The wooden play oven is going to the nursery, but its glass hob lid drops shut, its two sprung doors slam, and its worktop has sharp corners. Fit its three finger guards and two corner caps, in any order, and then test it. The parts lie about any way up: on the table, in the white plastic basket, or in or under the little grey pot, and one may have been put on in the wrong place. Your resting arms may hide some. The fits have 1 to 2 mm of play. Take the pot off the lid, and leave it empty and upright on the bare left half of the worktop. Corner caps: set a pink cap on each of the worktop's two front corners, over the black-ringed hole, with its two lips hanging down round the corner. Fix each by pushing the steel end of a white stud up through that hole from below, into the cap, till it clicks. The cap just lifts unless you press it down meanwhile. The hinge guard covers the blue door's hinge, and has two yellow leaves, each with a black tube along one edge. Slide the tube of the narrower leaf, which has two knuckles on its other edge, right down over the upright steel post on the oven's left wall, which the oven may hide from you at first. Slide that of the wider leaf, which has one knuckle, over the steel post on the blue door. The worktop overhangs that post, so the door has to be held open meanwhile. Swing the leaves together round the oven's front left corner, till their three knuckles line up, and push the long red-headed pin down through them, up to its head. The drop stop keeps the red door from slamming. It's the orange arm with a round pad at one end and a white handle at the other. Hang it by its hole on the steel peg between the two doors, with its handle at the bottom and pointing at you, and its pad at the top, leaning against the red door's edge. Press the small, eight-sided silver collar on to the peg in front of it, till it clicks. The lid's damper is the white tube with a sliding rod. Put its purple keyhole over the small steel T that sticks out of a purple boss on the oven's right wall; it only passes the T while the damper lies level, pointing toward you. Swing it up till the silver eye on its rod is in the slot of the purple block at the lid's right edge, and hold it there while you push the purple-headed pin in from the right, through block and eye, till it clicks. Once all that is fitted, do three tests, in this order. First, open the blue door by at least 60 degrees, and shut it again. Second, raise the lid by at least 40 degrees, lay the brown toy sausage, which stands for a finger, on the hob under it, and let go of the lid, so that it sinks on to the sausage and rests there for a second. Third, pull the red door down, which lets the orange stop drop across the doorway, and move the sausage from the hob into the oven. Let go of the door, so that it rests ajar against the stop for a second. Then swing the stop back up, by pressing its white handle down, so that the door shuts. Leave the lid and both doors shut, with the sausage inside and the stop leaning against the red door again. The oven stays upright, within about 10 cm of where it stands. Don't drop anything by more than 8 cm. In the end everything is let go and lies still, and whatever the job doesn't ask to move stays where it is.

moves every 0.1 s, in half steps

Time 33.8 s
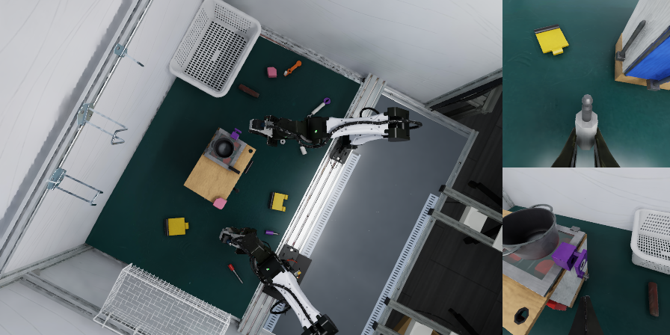C588 R499792296414551507511505599000 L479822202435569533539493592018

R484420376504458496500 L473426571538504573490
R460434366506448497500 L476424574539500566490
R438470362506440494500 L479432568538498556490
R430496357507434493500 L483436564536498549490
R432510354507432493500 L485436555536498546490
